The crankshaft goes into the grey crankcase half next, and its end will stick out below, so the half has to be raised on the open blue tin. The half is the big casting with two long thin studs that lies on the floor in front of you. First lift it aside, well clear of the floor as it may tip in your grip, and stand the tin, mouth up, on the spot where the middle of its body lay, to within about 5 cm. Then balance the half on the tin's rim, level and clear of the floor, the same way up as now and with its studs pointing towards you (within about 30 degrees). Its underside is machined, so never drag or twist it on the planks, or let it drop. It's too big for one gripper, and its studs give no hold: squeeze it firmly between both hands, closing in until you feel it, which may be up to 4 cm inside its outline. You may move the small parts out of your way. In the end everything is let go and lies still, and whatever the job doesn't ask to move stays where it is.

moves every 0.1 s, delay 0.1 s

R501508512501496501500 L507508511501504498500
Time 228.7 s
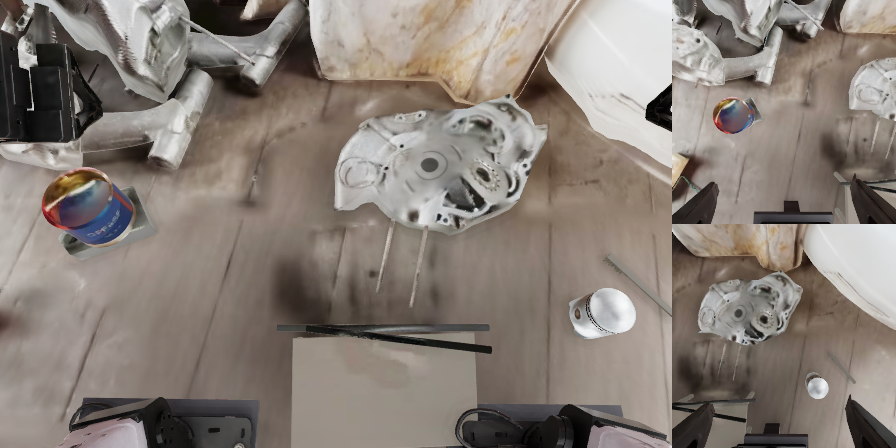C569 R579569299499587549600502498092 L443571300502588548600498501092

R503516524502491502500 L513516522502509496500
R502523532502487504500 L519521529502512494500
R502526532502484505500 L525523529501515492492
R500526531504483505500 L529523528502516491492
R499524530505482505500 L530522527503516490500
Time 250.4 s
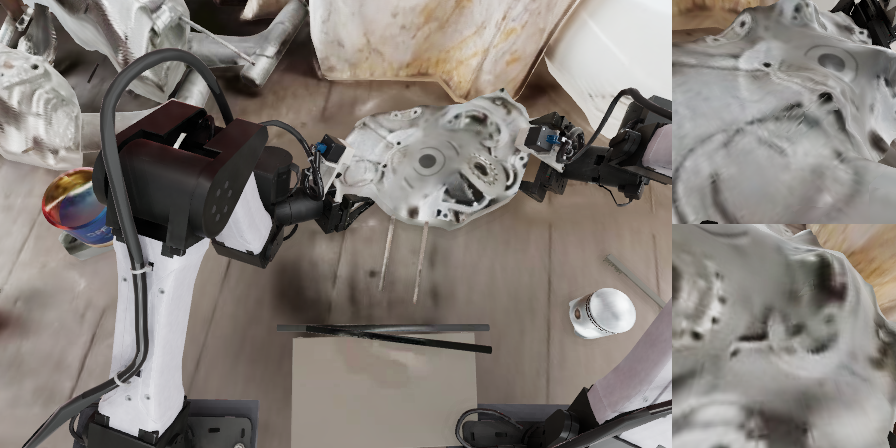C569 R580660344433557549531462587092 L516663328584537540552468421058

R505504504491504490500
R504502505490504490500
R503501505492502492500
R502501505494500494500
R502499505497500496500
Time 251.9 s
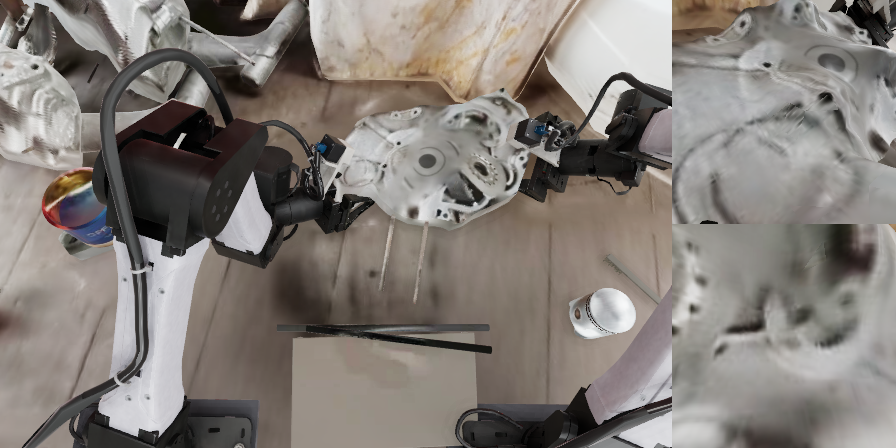C569 R581663344440568541531472591092 L516663328584537540552468421058

R501498502
R500497502
R500497502
R500497502
R500497502
R500497502
R500497502
R500497502
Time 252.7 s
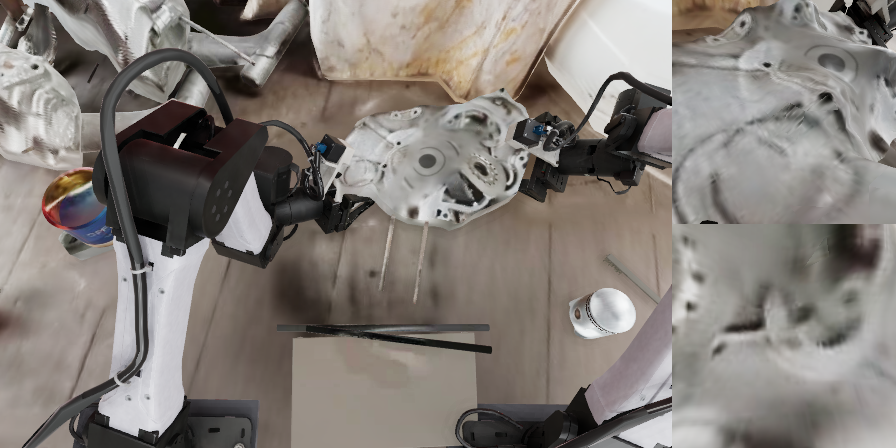C569 R581663344440569541530472591092 L516663328584537540552468421058

R500497502
R500497502
R500497501
R500497501
R500497501
R500497501
R500497501
R500497501
R500497501
R500497501
R500497501
R500497501
R500497501
R500497501
R500497501
R500497501
R500497501
R500498501
R500498501
R500498501
R500498501
R500497501
R500498501
R500498501
R500498501
R500498501
R500497501
R500498501
R500498501
R500498501
R500498501
R500498501
R500498501
R500498501
R500498501
hold
R500500500
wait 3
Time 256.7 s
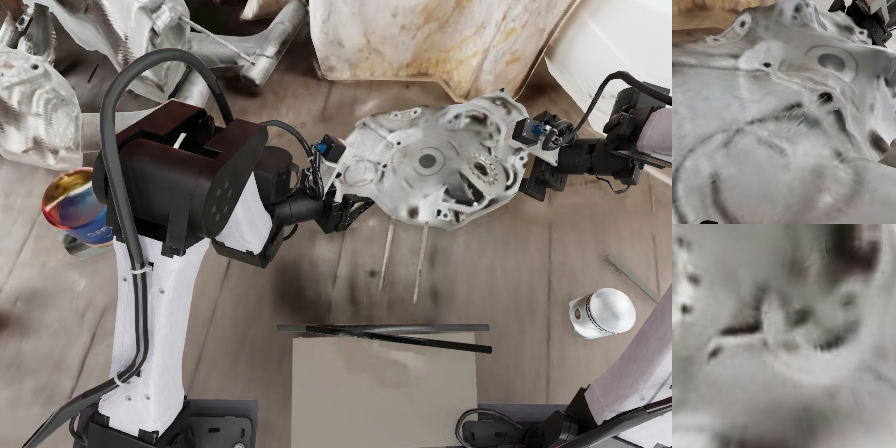C569 R581663345441569541530471591092 L516663328584537540552468421058

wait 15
R499500500
R497499501
R496499501
R494498501
R494498501
R495498501
R495499502
R495499502
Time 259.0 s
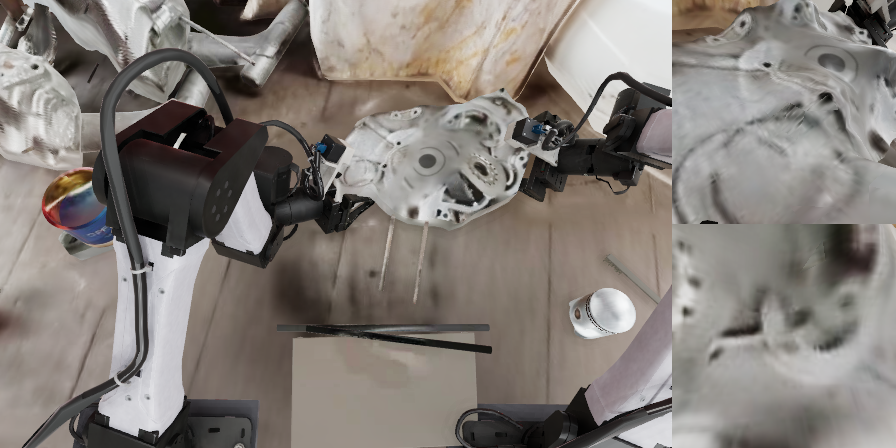C569 R581663345441569542531471591092 L516663328584537540552468421058

R495499502
R495499502
R495499502
R495499502
R495499502
R496499502
R496499501
R496500501
R496500501
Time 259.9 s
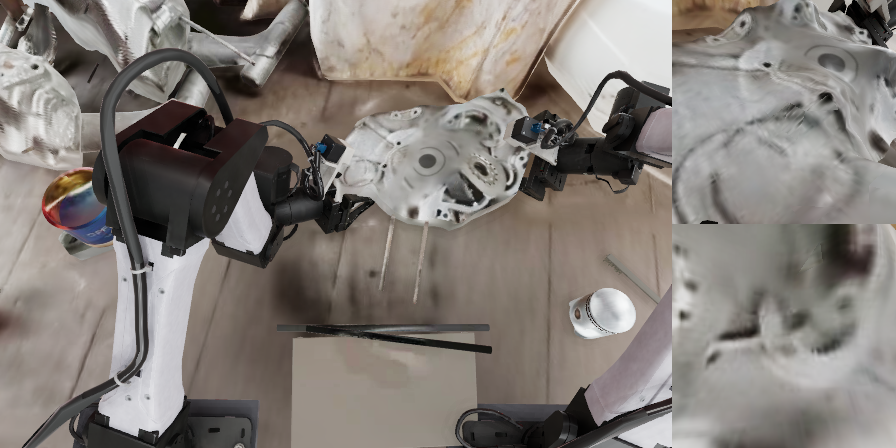C569 R581662345441569542532472591092 L516663328584537540552468421058

R500500501500499499500
R504500501500501498500
R505500501
R505500503499501496500
R506501505499502495500
R504500506500501496500
R503500505500500497500
R502500504500499497500
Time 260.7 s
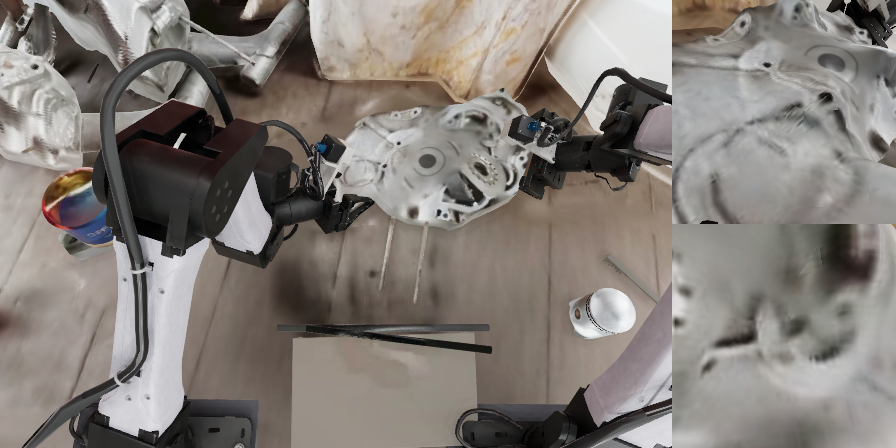C569 R580662345443571542531471591092 L516663328584537540552468421058

R501500504500498498500
R501499505501498498500
R502499505
R502500505
R502500505
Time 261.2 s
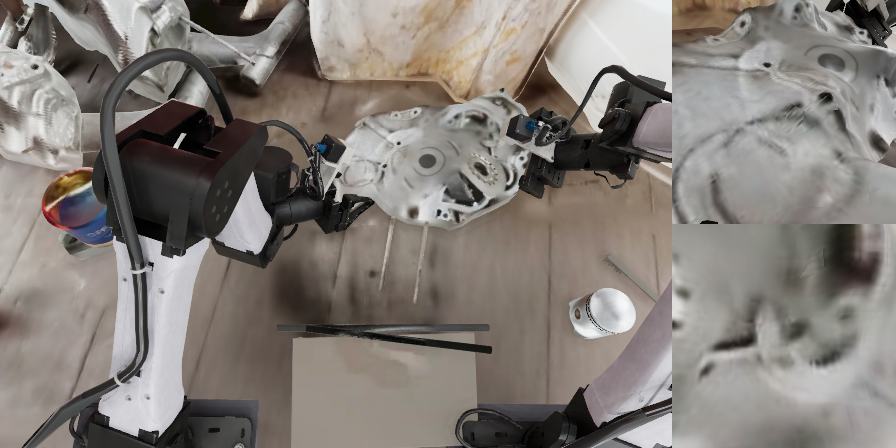C569 R580662346444572541529471591092 L516663328584537540552468421058

R502500505
R502500505
R502499505
R502500504
R502501503
R502501503
R502501503
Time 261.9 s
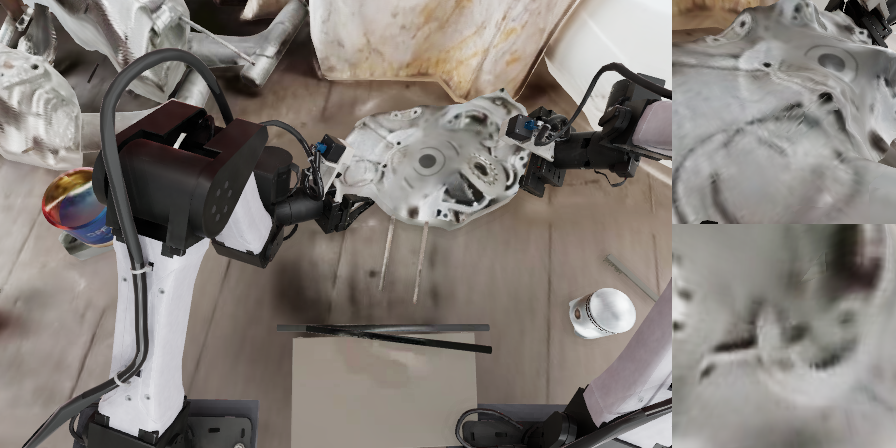C569 R580662346444572540528471592092 L516663328584537540552468421058

R502501503
R502501503
R501502502
R501502501
R500503500
R500503500
R500503500
R500503500
R500503500
R500503500
R500503500
R500503500
R500502500
R500502499
R500502499
R500502499
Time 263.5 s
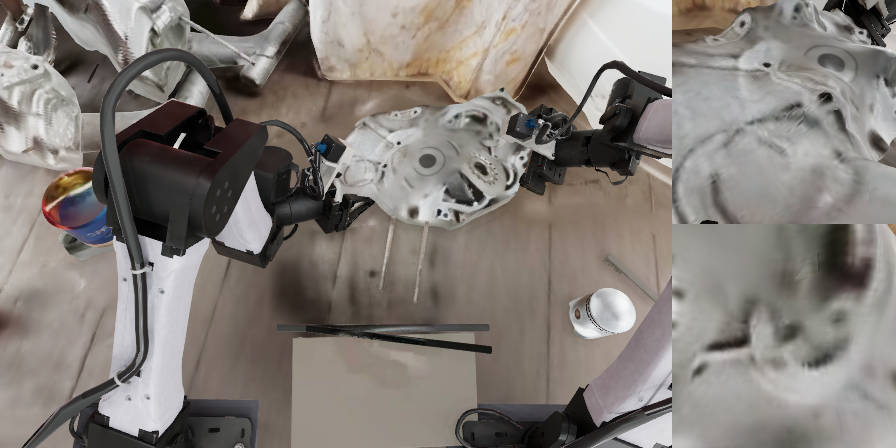C569 R580662347444572541528470591092 L516663328584537540552468421058

R500499499500500500500 L500499501500498500500
R500496499 L501497502501495500500
R500496499 L500497502501496500500
R500497499 L500498501501496500500
R499497499 L500500500500497500500
R499497498
R499497498
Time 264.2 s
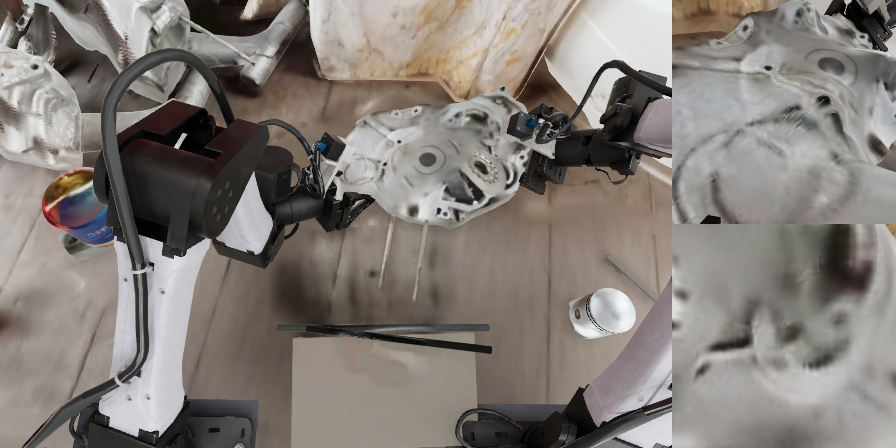C569 R580661347444572541528470591092 L516662329583536542553468422058

R499497498
R499497498
R499497498
R499497498
R499498498
R499498498
R499498498
R499498498
R500498498
R499498498
R499498498
R500498498
R499498498
R499498499
R499498498
R500498498
R500498498
R500498499
R499498498
R500498499
R499498498
R500498499
R499498498
R499498498
R499498498
R500498498
R500498498
R499498499
R499498499
R499498499
R498498498
R497498497
R497498497
R497498498
R498498499
R498497499 L500501498
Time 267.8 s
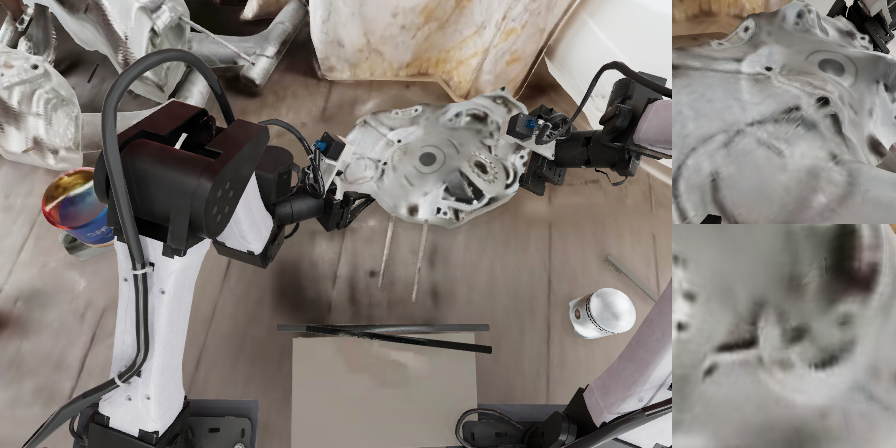C569 R580662346444572541528470591092 L516662329583536543554468422058

R498497499 L500501498
R498498499 L500501498
R498498499 L500501498
R498497499 L500501498
R498498499 L500501498
R498498499 L500501498
R498498499 L500501498
R498498499 L500501498
R498497499 L500501498
R498497499 L500501498
R498498499 L500501498
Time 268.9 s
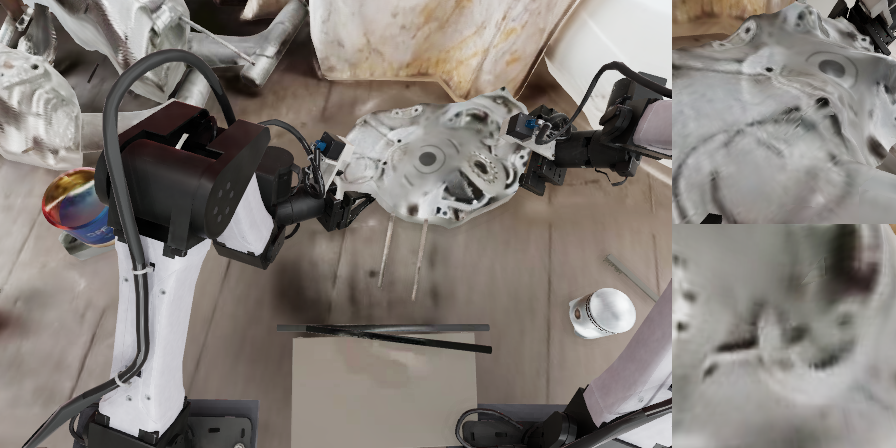C569 R580662346444572541528470591092 L516662329583536543554468422058

R498498499 L500501498
R498498499 L499501498
R498498499 L500502498
R498498499 L500501498
R500500500 L498503498
R503501502 L497504498
R505503503 L496505498
R505502505 L495505498
R505502505 L496505498
R505502505 L496505498
R505503505 L496505499
R505502505 L496505498
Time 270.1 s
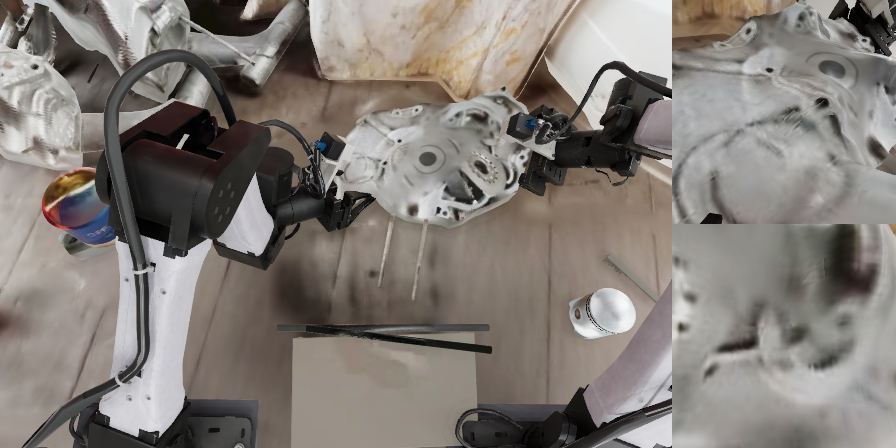C569 R580661346444572541528470591092 L516662329583535543554468422058

R505503504 L496505498
R505504504 L496505498
R505504504 L496505498
R505504504 L496505498
R505504504 L496505498
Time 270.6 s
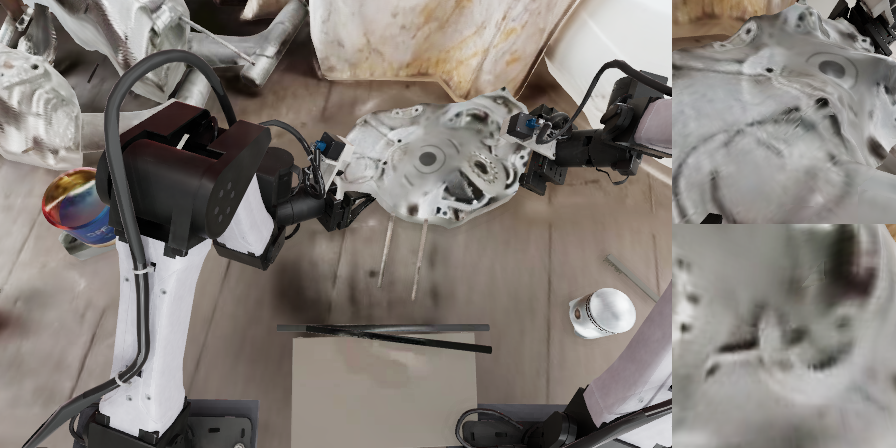C569 R580661346444572541528470591092 L516662329583535543554468422058

R505504504 L496505498
R505504504 L496505498
R505504504 L496505498
R505504504 L496505498
R505505503 L496504498
R504506502 L496504498
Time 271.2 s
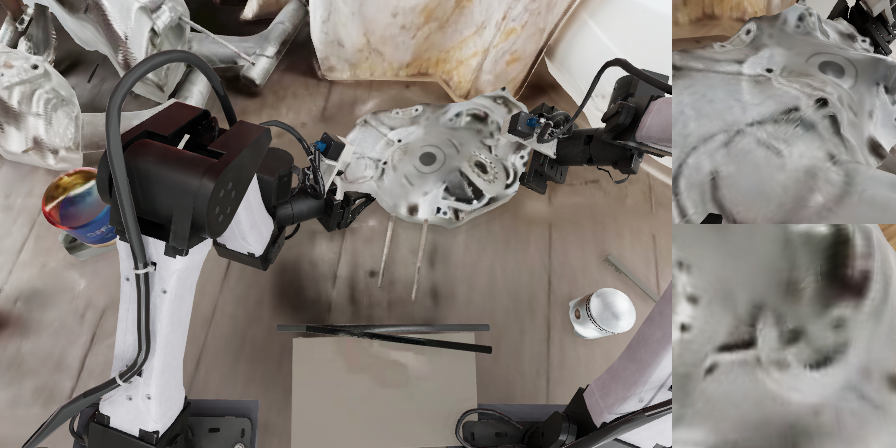C569 R581660347444572541527469591092 L516662329583535544554468422058

R503507500 L497504498
R503507498497504500500 L497505498498503501500
R504507498495508500500 L497505497497506501500
R504509497492509500500 L498505497497506501500
R503511495491509500500 L498501501499503500500
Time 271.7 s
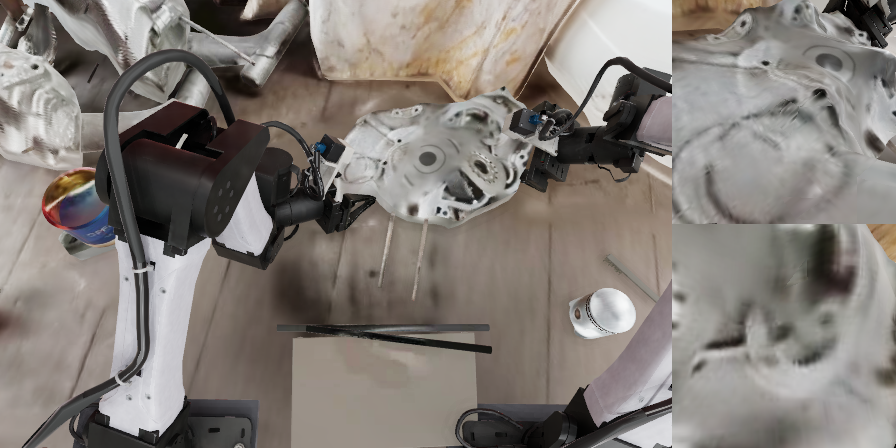C569 R581660348445572542530471591092 L516663328584537539551466421058

R502512495491507500500 L499500503
R502512495491505500500 L499500503
R501512495492503500500 L499500503
R502511497494503499500 L499500503
R501511497496502499500 L499500503
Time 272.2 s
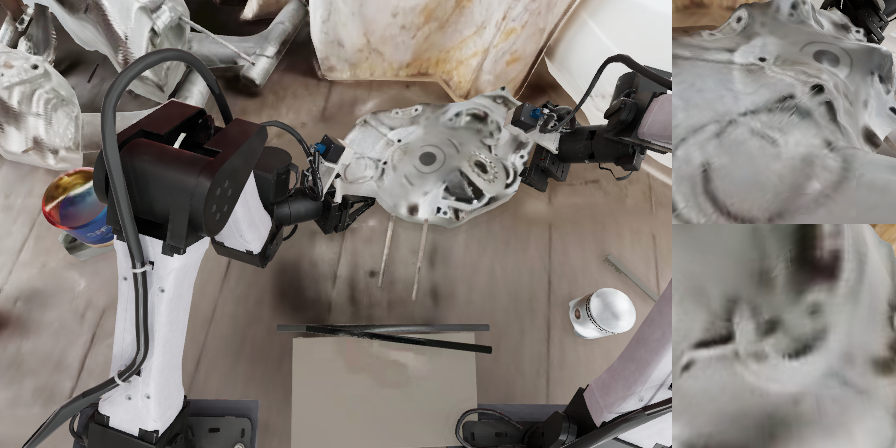C569 R582661348445573540534476591092 L516663328585536539551466421058

R501511496496502499500 L499500503
R501512496496502499500 L499500503
R501512495496502499500 L499500503
R501512495495502499500 L499500503
R501512495495502499500 L499500503
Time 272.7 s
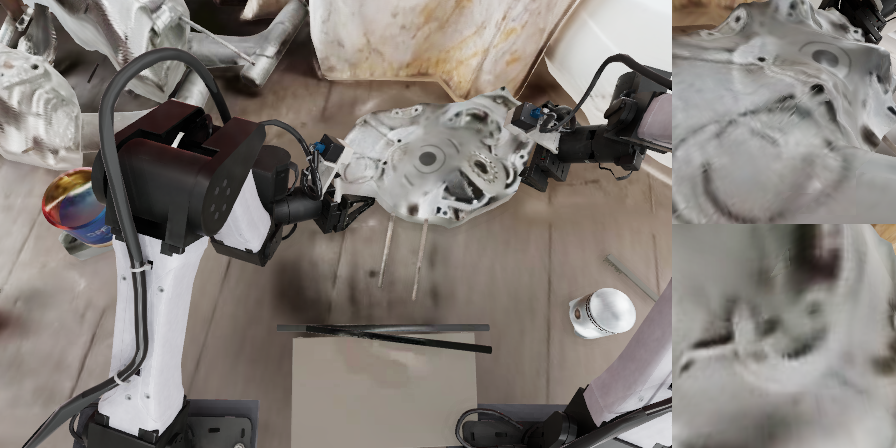C569 R582661348445573540535476591092 L516663328585536538550466420058

R501512496496502499500 L499500503
R501511496496502499500 L499500503
R501512495495502499500 L499500502
R501512496496502499500
R501511496496502499500
R501512495495502499500
R501511496496502499500
R501512496496502499500
R501512495495502499500
R501512495496502499500
R501511496496502499500
R500512495495502499500
R501512495496502499500
R501512496496502499500
R501512495495502499500
R501512495495502499500
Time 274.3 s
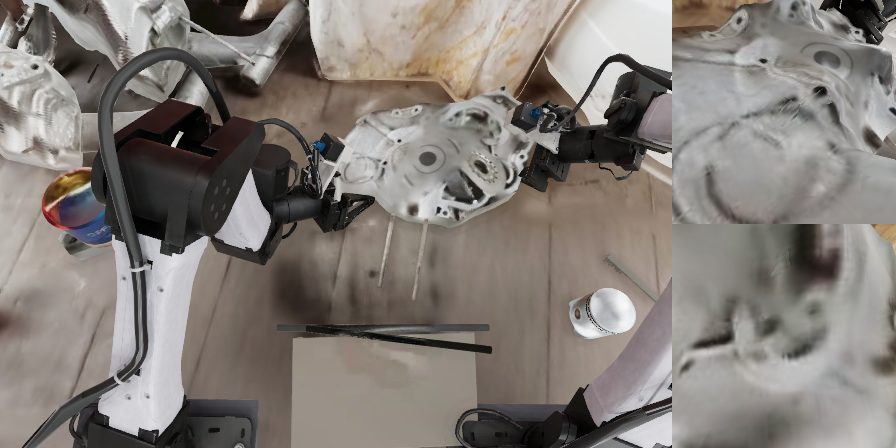C569 R582661348445573540535476591092 L516663328585536538550466420058

R501512496496502499500
R499516492494501499500 L500500500
R497521489493501498500 L501500501
R497521489493501498500
R496524486492501498500 L502500501
R495525485491500498500 L502500501
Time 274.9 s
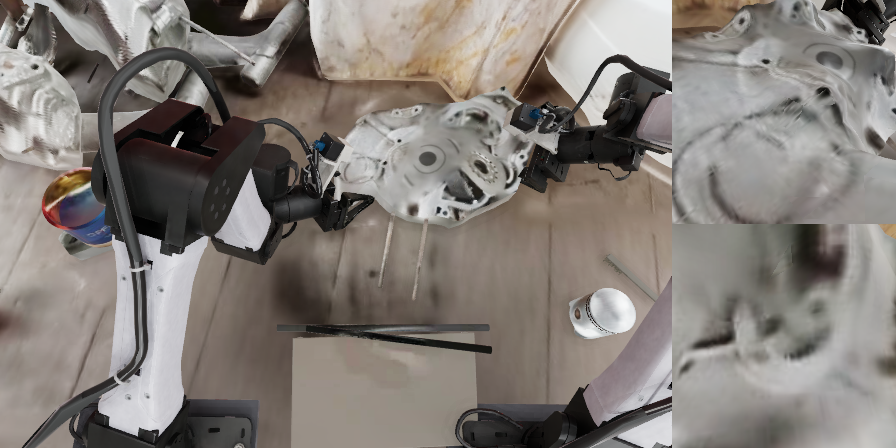C569 R581661347445574540535476591092 L516663329585536539551467421058

R494527483491500498500 L503500500
R494527483491500498500 L503501500
R494526482491500498500 L503501499
R493527480490500498500 L504501500
R493526480491500498500 L504501499
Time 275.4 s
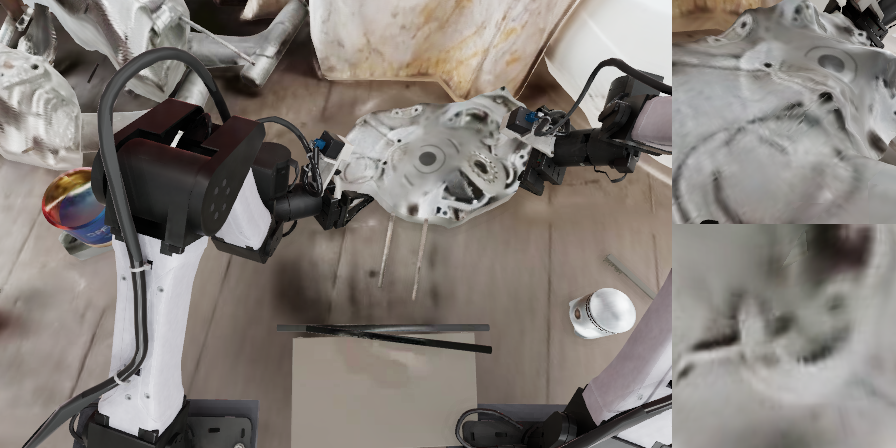C569 R581663347445575538534478591092 L516663330585536539551467421058

R494524481491500498500 L503501499
R495523482491500498500 L502501499
R495523482491500498500 L502502499
R495523483492500498500 L503501499
R495523483492500498500 L503501499
R495523483492500498500 L502502499
R495523483492500498500 L502502499
R495523483492500498500 L503502499
R495522483492500498500 L503502499
R495522483492500498500 L502502499
R495522483492500498500 L502502499
R495522483492500498500 L502502499
R495522483492500498500 L503502499
R496521484492500498500 L503502499
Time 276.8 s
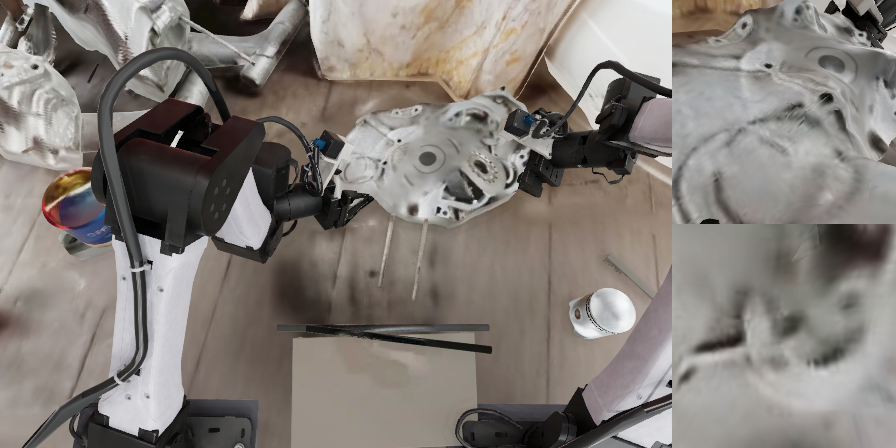C569 R580664346446575538534478592092 L516663330585536539551467420058

R496521484492500498500 L502501499
R496521483492500498500 L502502499
R496521484492500498500 L502502499
R496521484492500498500 L502501499
R496521484492500498500 L502502499
R496521483492500498500 L502502499
R496521484492500498500 L502501499
R496521483492500498500 L502502499
R496521483492500498500 L502501499
R496521483492500498500 L502502499
R496521483491500498500 L502502499
R496521483491500498500 L502501499
R496520484492500498500 L502501499
R496516487494500499500 L503501499
R496512490495500499500 L503500499500501500500
R496509492496500500500 L503499499
R496507494497499500500 L503499499
R496504495 L503498499
R496502497499499500500 L503498499500501499500
R496499499 L503497499
R496497501500499501500 L504497499501502499500
R496497501 L504497498
R496497501 L504497499
R496497501 L504497498
R496497501 L504497499
R496497501 L504497499
R497497501 L504497499
R497498501 L504497499
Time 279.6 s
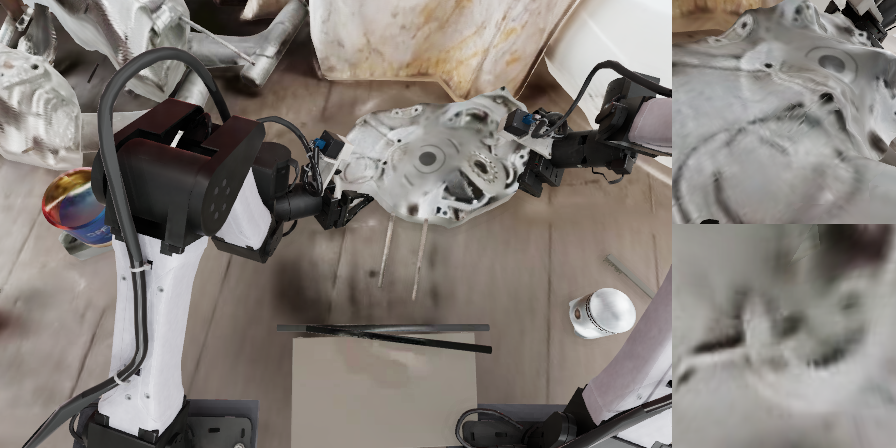C569 R580664346446575538534478592092 L516663330585536539551467421058

R497498501 L504497499
R497498501 L503497499
R497498501 L503497499
R497498501 L503497499
R497498501 L503497499
R497498501 L503497499
R497498501 L503498499
R497498501 L502498499
R497498501 L502498499
R497498501 L502498499
R497498501 L502498499
R497498501 L502498499
R497498501 L502498499
R497498501 L502498499
R498497502 L503497498
R499495502 L503496498
R499496502 L503496498
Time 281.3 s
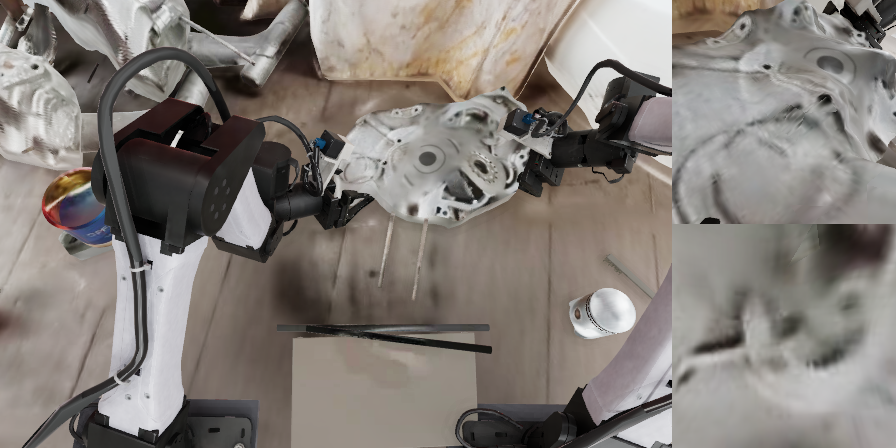C569 R580664346446576537534479592092 L516662330585536539550467420058

R499496502 L503496498
R499496502 L503496498
R499496502 L503496498
R499496502 L503496498
R499496502 L503497498
R499496503 L503497498
R499496502 L502497498
R499497502 L502497498
R499497502 L502497498
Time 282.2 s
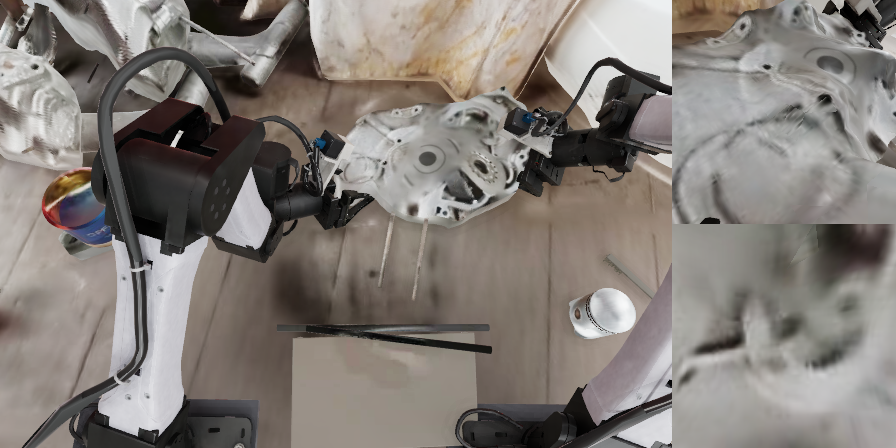C569 R580664346446576537533479592092 L516662330585536539550467420058

R499497502 L502497498
R499497502 L502497498
R499497502 L502497498
R499497502 L502497498
R499497502 L502497498
R499497502 L502497498
R499497502 L502497498
R499497502 L502497498
R499497502 L502497498
R499497502 L502497498
R499497502 L502497499
R499497502 L502498499
R500496502502500500500 L501496501
